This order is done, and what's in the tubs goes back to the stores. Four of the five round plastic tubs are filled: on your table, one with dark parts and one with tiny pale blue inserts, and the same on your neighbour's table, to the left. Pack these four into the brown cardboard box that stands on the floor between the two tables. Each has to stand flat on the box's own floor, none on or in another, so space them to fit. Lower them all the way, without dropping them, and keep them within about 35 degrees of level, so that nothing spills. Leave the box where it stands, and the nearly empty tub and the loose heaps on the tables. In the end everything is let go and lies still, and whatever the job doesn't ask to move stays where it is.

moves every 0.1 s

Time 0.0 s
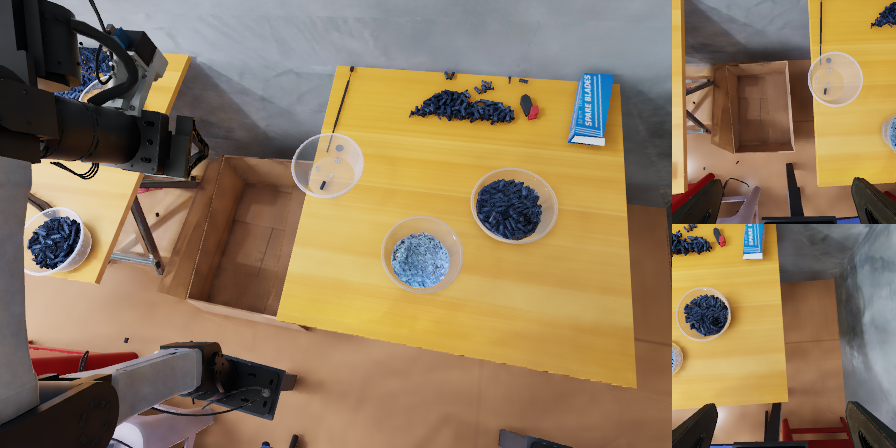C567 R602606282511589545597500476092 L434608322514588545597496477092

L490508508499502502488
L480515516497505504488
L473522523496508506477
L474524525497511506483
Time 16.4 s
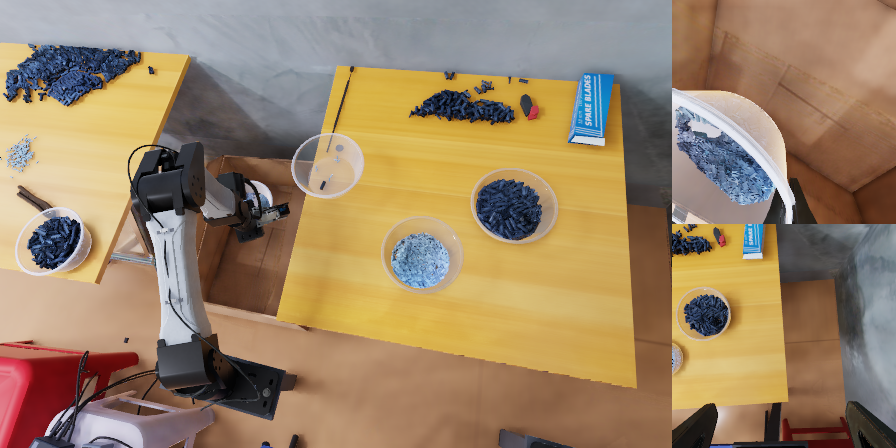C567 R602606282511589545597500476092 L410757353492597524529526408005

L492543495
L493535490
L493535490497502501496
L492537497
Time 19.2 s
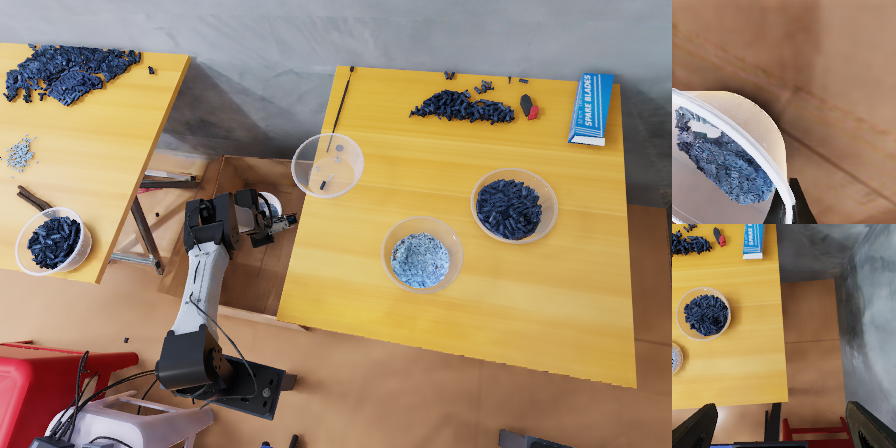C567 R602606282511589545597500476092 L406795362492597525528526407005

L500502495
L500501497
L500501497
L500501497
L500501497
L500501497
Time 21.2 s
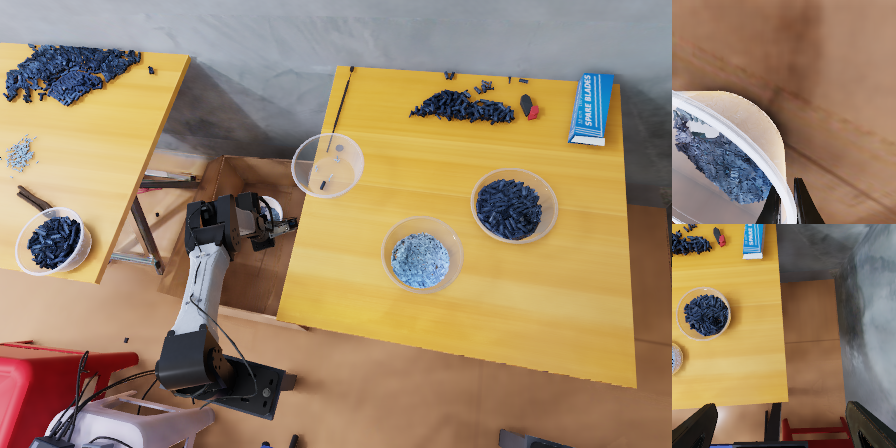C567 R602606282511589545597500476092 L406797359492597523527524407018

L500500500500500500514
L500499503
L500499503
L500499503
L499490508
L498481513
L498465514
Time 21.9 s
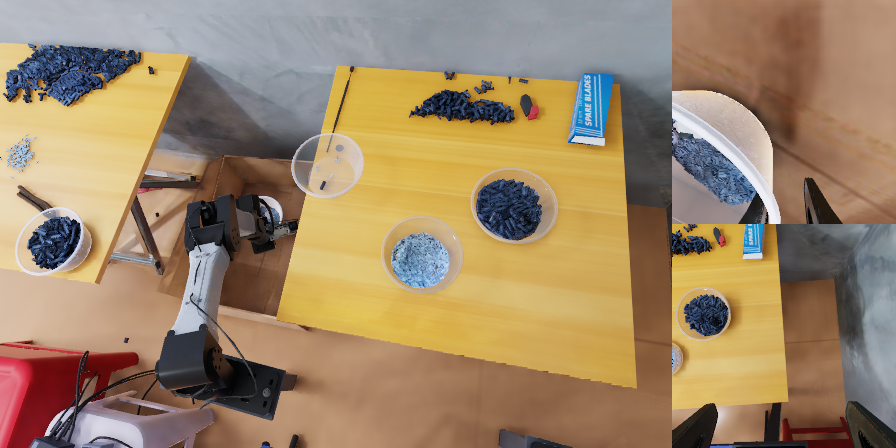C567 R602606282511589545597500476092 L407797357492597521527522406025

L497448522
L497431524504497500508
L499421522505495500508
L503419510502489500506
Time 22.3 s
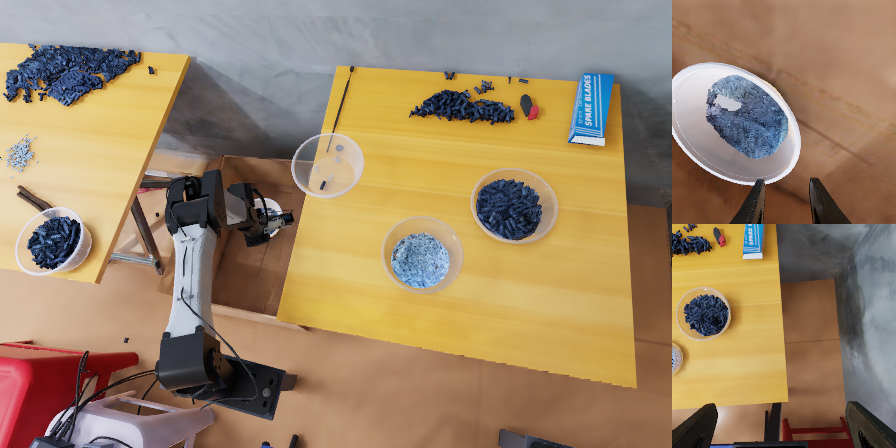C567 R602606282511589545597500476092 L407779356492598517529519406033

L507422500500484499500
L510426491499480498500
L515428486498478498500
L517429484498475497500
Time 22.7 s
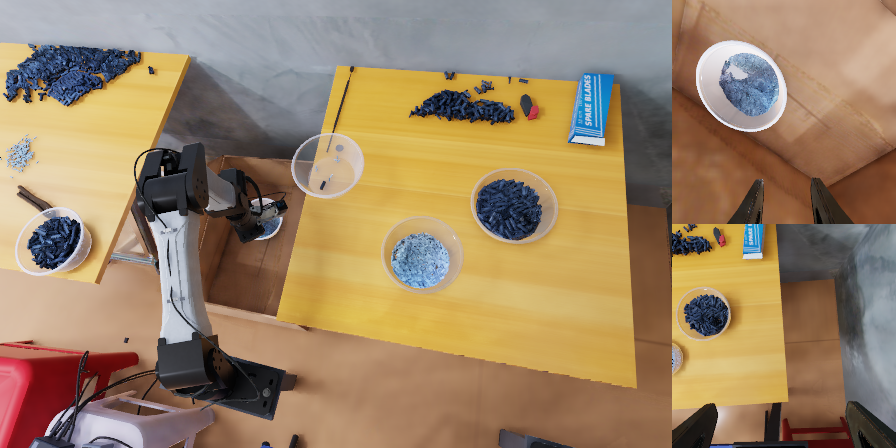C567 R602606282511589545597500476092 L409757349491599510546513412035

L517429484499474497500
L517428484500473496500
L518429484500473496500
L520430483500473496500
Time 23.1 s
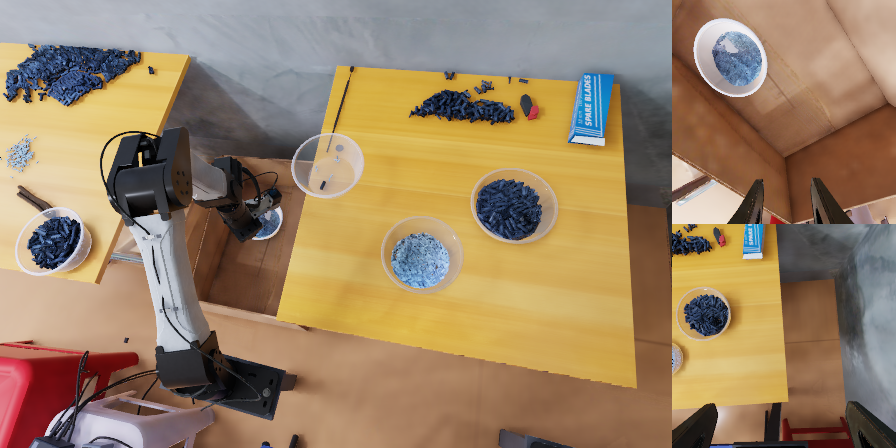C567 R602606282511589545597500476092 L414735340493600502567506426035

L523432482501473495500
L526433481501474494500
L528435479501474493500
L530436479502475492500
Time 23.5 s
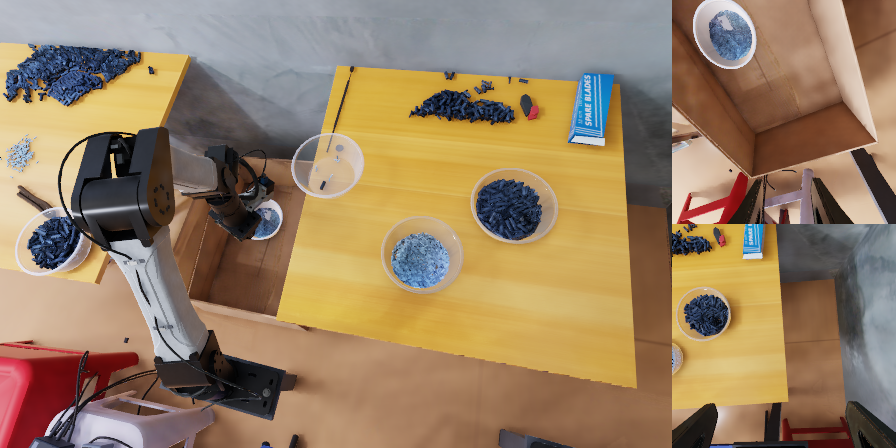C567 R602606282511589545597500476092 L421714332496600497583502444035

L532436479502475492500
L534437478502475492500
L536439478502476492500
L540443476502475492500
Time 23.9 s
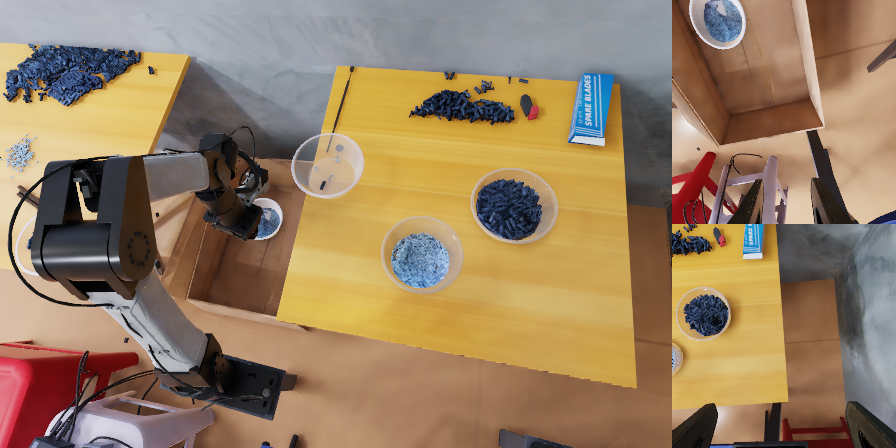C567 R602606282511589545597500476092 L430694323502600496593497463035

L544446474502475491500
L550453473501475491500
L554458472501474491500
L552468474500476491500
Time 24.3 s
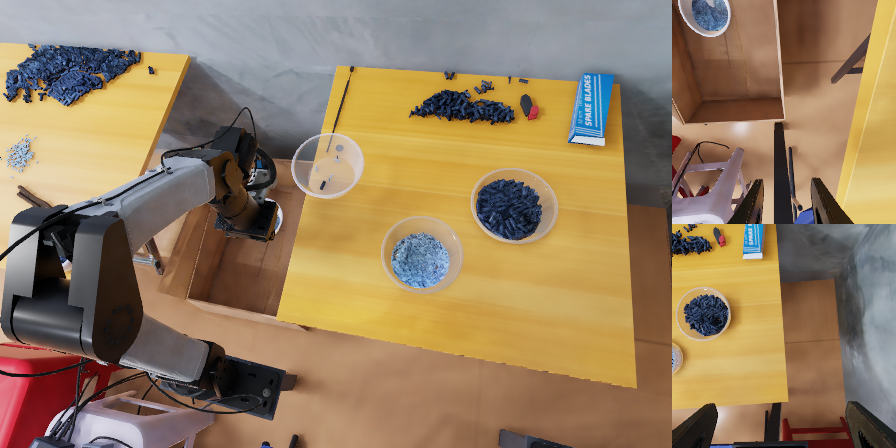C567 R602606282511589545597500476092 L446678316509600499598491481035

L547475476499477492500
L542480477498478493500
L530486482498483494500
L530487483499484494500
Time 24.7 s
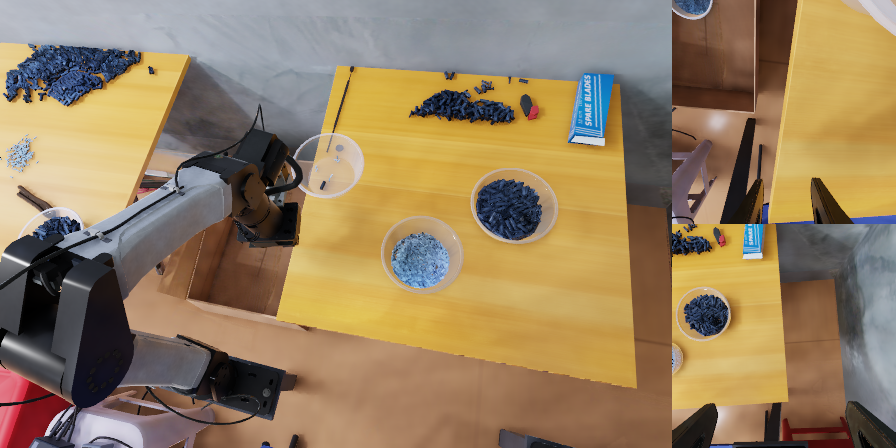C567 R602606282511589545597500476092 L458673311514599501599486498035

L534488482499484495500
L541486479499484494500
L530488484499486495500
L531489487500485495500
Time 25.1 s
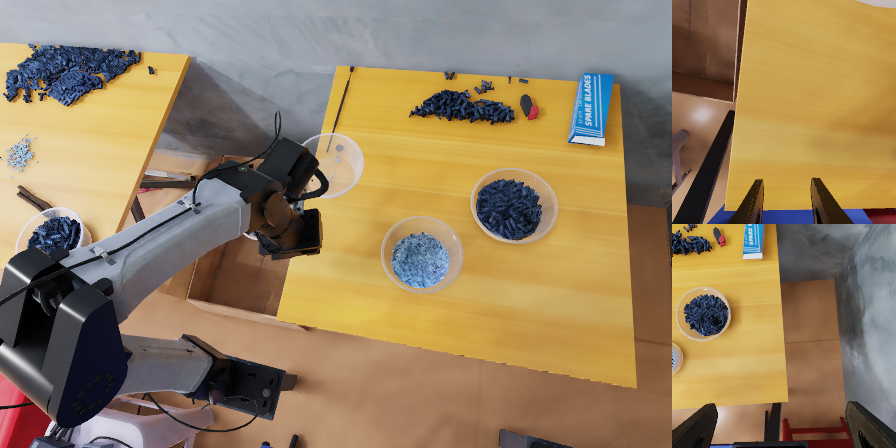C567 R602606282511589545597500476092 L469671305516599501598484508035

L536489487501485495500
L543487485501485494500
L532487491502486495500
L534486494502485494500
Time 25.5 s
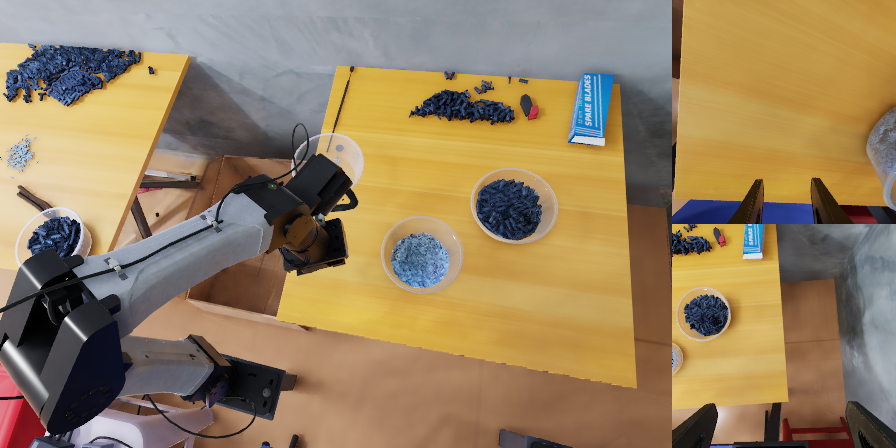C567 R602606282511589545597500476092 L479670300519598502597481518035

L537486496503486494500
L539486495504487494500
L534488497503488495500
L524491499502489497500
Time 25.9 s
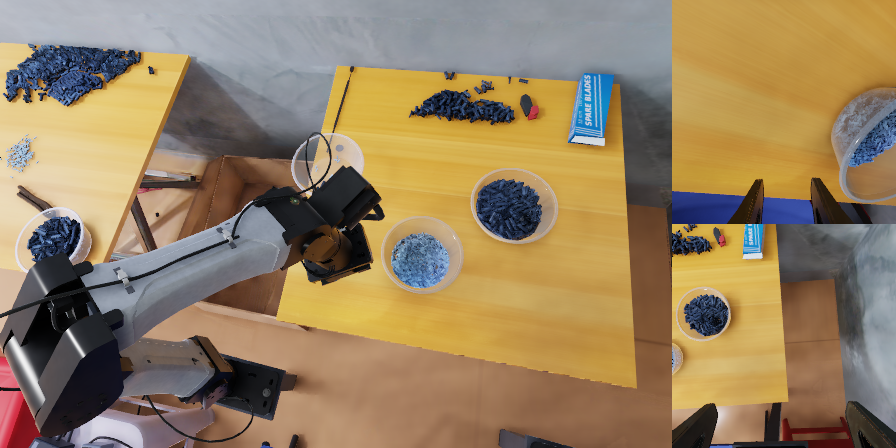C567 R602606282511589545597500476092 L489668297523597506594477527035

L521492501502491498500
L520492502503492498500
L520492502503493497500
L518492502503494498500
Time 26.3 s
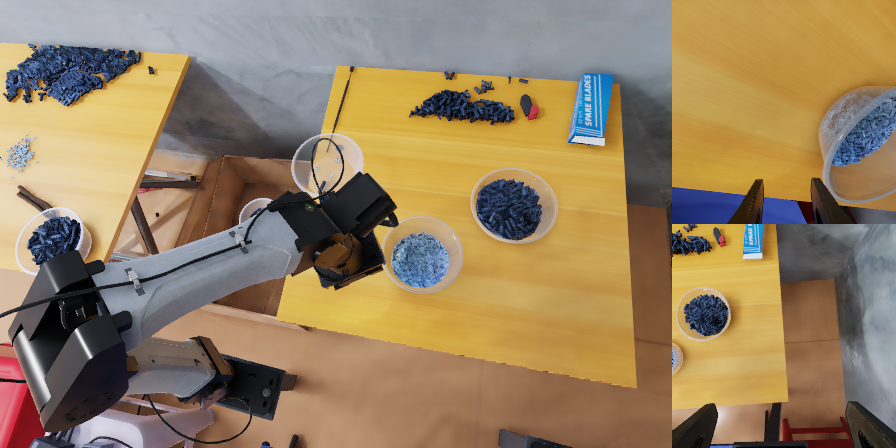C567 R602606282511589545597500476092 L493668296523597508592476532035

L517492503502495498500
L517493503503496498500
L516493502503496498500
L516492501503496497500
